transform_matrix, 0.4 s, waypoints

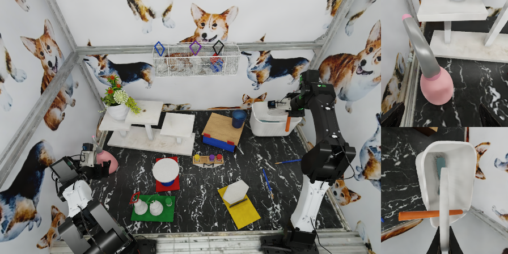R 503 -386 245, 51 -2 -86, 86 -5 51, 7. L 315 463 152, 83 -3 -56, -8 -100 -5, 90. Camera -129 67 884, 65 -1 -76, -3 -100 -1
right matrix: 0.056 0.858 0.511 0.503 0.998 -0.055 -0.018 -0.386 0.013 0.511 -0.860 0.245; gripper: 0.007
left matrix: 0.552 -0.075 0.830 0.315 -0.085 -0.996 -0.034 0.463 0.829 -0.052 -0.556 0.152; gripper: 0.090

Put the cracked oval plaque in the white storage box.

right matrix: 0.049 0.912 0.406 0.530 0.999 -0.054 -0.001 -0.374 0.021 0.406 -0.914 0.178; gripper: 0.000
left matrix: 0.493 -0.115 0.863 0.327 -0.069 -0.993 -0.093 0.476 0.868 -0.014 -0.497 0.135; gripper: 0.091
